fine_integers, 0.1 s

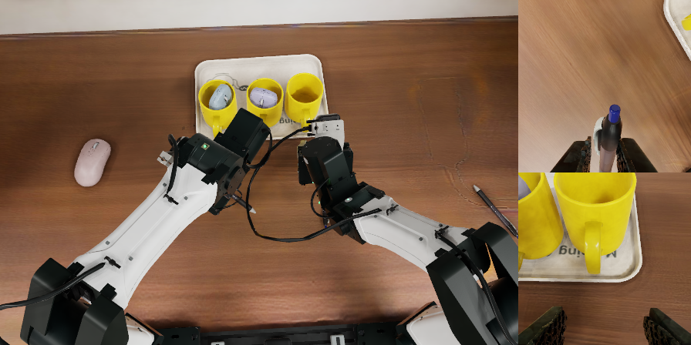R 379 -97 102, 80 3 -60, 6 -100 2, 48. L 286 106 150, 26 12 -96, 79 -59 14, 13. Camera 24 31 907, 35 -1 -94, -3 -100 -1
37895,-9700,10183,-28048,-914,-13927,4803,28646,10560,14995,27559,14125,4594,1303

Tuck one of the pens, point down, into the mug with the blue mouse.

35559,-9710,10545,-28337,-381,-13148,4800,33298,11332,18598,27930,13107,7217,0
